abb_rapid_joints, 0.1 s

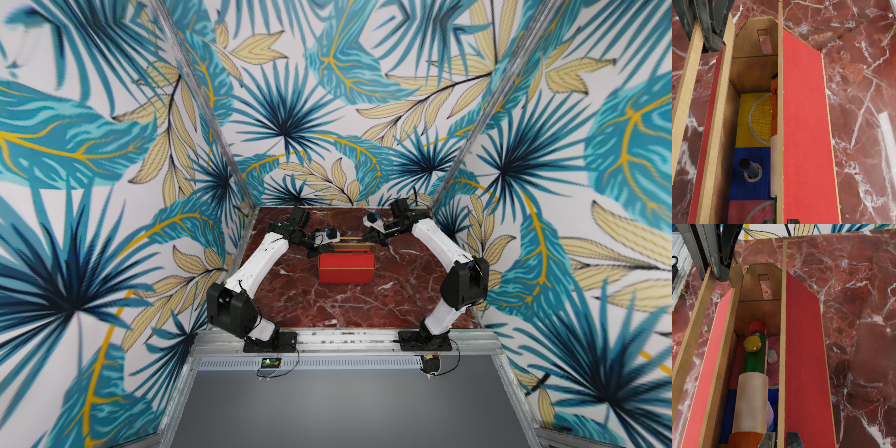R joints 16 100 89 -56 -58 -58, 331 -63 249, -4 87 -48, 100 -1 -9, 6. L joints -21 85 80 -55 46 60, 278 67 252, 5 -79 -62, -100 1 -9, 6. Camera -105 62 890, 63 -2 -78, -1 -100 2
T_ROB_R: MoveAbsJ [15.9,99.6,89.3,-56.0,-57.7,-57.9], vmax, fine, tool0;
T_ROB_R: g_MoveTo 5.9;
T_ROB_L: MoveAbsJ [-20.7,85.4,79.7,-55.1,46.1,60.0], vmax, fine, tool0;
T_ROB_L: g_MoveTo 6.2;

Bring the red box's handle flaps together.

T_ROB_R: MoveAbsJ [16.6,97.7,87.5,-55.3,-56.3,-57.7], vmax, fine, tool0;
T_ROB_R: g_MoveTo 18.2;
T_ROB_L: MoveAbsJ [-20.5,86.9,80.5,-55.4,46.5,59.3], vmax, fine, tool0;
T_ROB_L: g_MoveTo 18.1;
